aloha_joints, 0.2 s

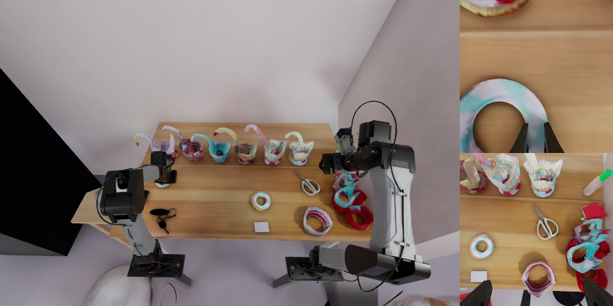R joints -12 77 99 -83 -7 -12, 279 -347 327, 50 2 -87, 4 -100 0, 92. L joints 5 107 56 -15 2 5, 400 341 14, 42 1 -91, 0 -100 -1, 16. Camera -120 24 881, 63 1 -78, 2 -100 1
[0.091, 1.863, 0.986, -0.255, 0.031, 0.087, 0.18, -0.204, 1.343, 1.731, -1.451, -0.118, -0.213, 1.00]

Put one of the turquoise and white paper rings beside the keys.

[0.094, 1.840, 1.011, -0.279, 0.043, 0.093, 0.15, -0.204, 1.343, 1.731, -1.451, -0.118, -0.213, 1.00]
